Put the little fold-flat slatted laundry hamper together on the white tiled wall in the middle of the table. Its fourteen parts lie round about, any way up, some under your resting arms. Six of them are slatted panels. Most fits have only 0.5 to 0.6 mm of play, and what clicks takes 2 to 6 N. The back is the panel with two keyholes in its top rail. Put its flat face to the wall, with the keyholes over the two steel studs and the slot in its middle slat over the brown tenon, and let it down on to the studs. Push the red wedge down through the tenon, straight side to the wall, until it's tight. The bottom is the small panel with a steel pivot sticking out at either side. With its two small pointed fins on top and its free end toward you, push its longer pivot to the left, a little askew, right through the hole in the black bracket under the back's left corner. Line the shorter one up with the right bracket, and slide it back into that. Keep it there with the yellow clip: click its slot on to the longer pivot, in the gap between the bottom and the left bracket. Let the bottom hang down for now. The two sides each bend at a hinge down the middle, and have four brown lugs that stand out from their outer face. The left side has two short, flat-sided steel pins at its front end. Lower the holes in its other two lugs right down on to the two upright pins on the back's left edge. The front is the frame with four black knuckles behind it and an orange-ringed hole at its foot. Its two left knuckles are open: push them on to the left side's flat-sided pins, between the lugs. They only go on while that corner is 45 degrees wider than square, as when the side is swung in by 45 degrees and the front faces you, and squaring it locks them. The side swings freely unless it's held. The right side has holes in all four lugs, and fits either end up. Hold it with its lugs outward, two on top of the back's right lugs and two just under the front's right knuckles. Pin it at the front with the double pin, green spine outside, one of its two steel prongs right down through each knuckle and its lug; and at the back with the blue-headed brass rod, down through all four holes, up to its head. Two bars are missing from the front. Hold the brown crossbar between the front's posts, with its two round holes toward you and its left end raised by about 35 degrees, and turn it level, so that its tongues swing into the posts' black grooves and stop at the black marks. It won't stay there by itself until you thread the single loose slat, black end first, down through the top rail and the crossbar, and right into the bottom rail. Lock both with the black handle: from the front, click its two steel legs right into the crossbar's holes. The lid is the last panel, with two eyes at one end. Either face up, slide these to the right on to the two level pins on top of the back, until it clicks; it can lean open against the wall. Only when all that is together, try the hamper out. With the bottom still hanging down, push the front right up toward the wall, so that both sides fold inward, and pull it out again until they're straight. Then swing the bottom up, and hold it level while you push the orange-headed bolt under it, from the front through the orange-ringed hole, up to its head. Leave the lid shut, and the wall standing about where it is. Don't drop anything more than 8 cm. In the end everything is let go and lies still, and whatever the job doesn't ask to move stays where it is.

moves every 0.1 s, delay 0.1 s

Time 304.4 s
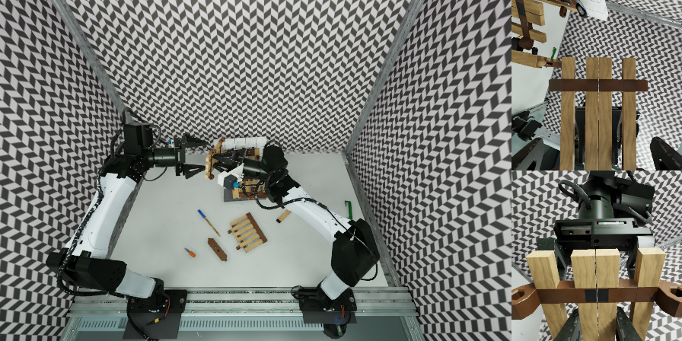C551 R466621359402487517518408533025 L462623365591529531518408534082

L499499498
hold
hold
hold
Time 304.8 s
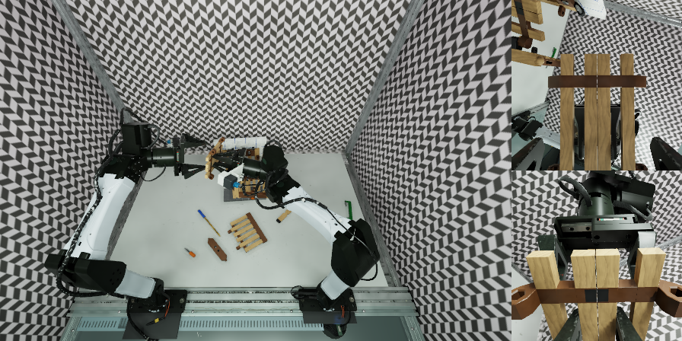C551 R466620359402486517519408533025 L462622364591529531518407533082

hold
hold
R514493495498495500490 L494525508493493510460
R529486491496490501490 L487548516487485521460
R555480486491485500490 L475575518480480534477
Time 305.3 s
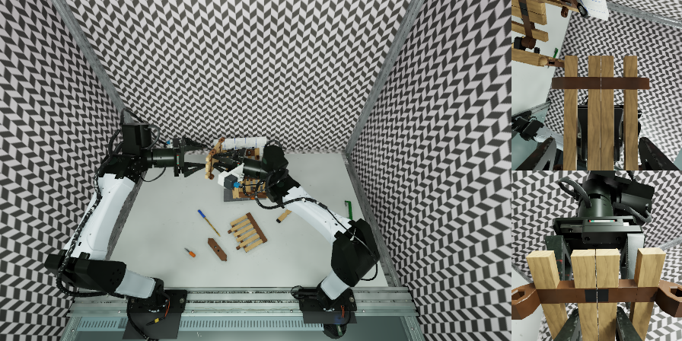C551 R468620359402487515518408535025 L461625364588535533522409537044

R575474481488482500490 L465596520476478545500
R586485479481481497490 L459606513473482550500
R586505480475481493490 L453605504473487553500
R574530490467484491490 L447596497475492554500
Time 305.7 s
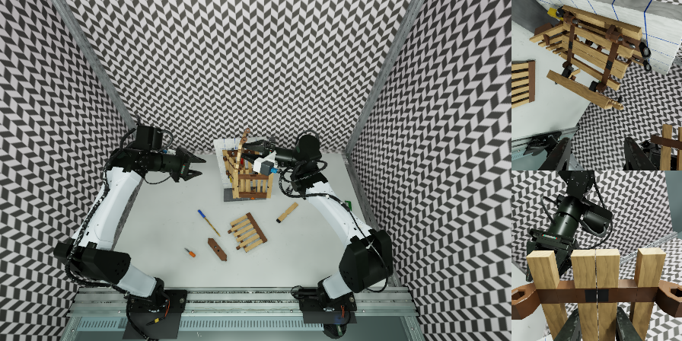C551 R496611360401487509516412545025 L452649369560572535545434560041

R563544500461487490490 L444587493478497555500
R555552511456492493490 L448585498481501551500
R553556521452498496490 L453585504483504547500
R551565535447504501490 L465592510486504536500
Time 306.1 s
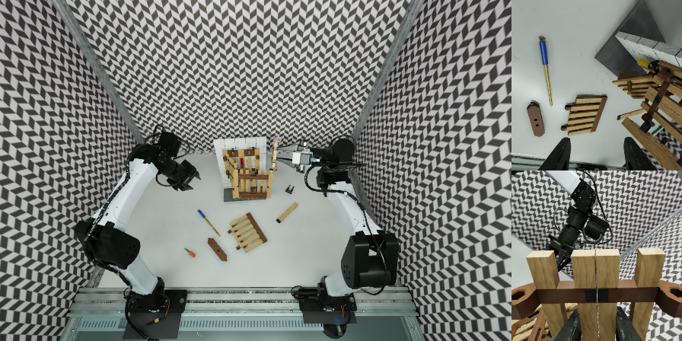C551 R517622365400495508509432573025 L439672370522596520566470569041

R551569544444509505490 L474598513488504528500
R526575542448504506490 L484590510491503519500
R502579537452498506490 L491579509495503513500
R471568528463494505490 L493561500495502509500
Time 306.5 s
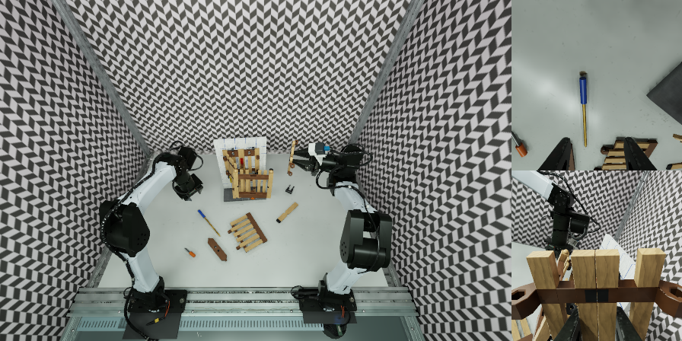C551 R530643381402498519519474595025 L434699371504600507572492569041

R452554521472494504490 L493549492493501508500
R448534512482495502490 L494533491494501507500
R453521510490497501490 L494524492495500507500
R465515509494500500490 L494518493495500507500
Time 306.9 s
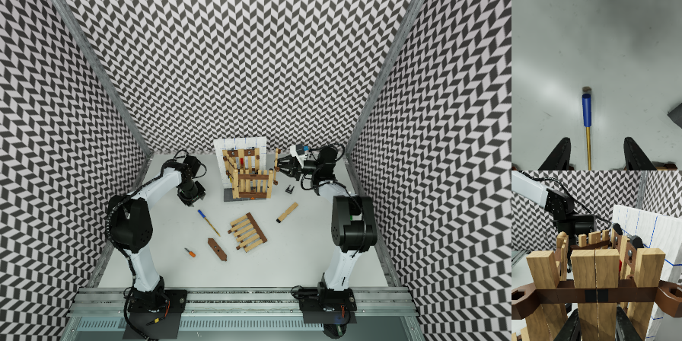C551 R515655384400499509509495599025 L434707371503600505573494568041

R469516509494501500490 L494517492495500507500
R469518508494501500490 L494517491494500507500
R469518506494501500490 L494517491494500507500
R482515505495501500490 L494515491494500506500
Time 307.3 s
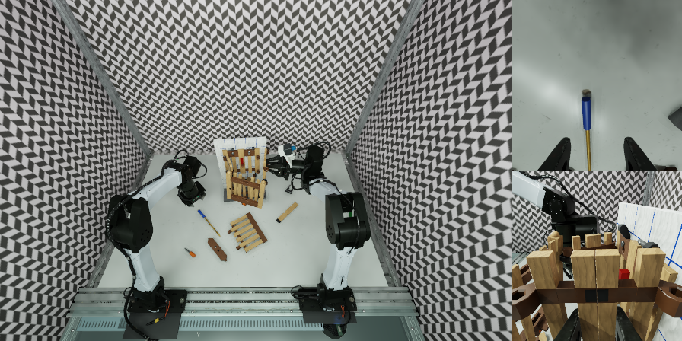C551 R505658385400498508508497600025 L434709371501600505573496568041

R492511505496502500490 L495510493496500504500
R498508504497502500490 L497503496
R499508503497501500490 L498500498
R499508502497500500490
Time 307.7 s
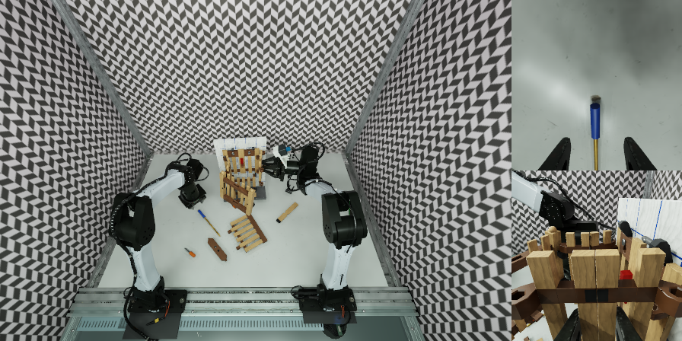C551 R503659386400498509509497600025 L432712370497600502574501568041

R499508502497500499490 L500499498
R499507502497500499490
R499504501
R499503500
